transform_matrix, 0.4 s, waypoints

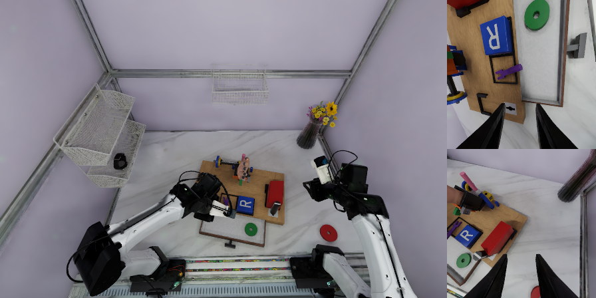R 254 -283 218, 68 23 -70, 31 -95 0, 41. L 195 96 118, 23 -31 -92, -91 28 -32, 48. Camera -119 71 883, 63 -2 -77, -2 -100 1
right matrix: 0.667 0.313 0.676 0.254 0.217 -0.950 0.226 -0.283 0.712 -0.004 -0.702 0.218; gripper: 0.041
left matrix: -0.357 -0.906 0.227 0.195 -0.908 0.280 -0.311 0.096 0.218 -0.318 -0.923 0.118; gripper: 0.048

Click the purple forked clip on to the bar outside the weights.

right gripper: 0.042
left matrix: -0.741 -0.606 0.289 0.188 -0.666 0.718 -0.204 0.082 -0.084 -0.343 -0.935 0.107; gripper: 0.047
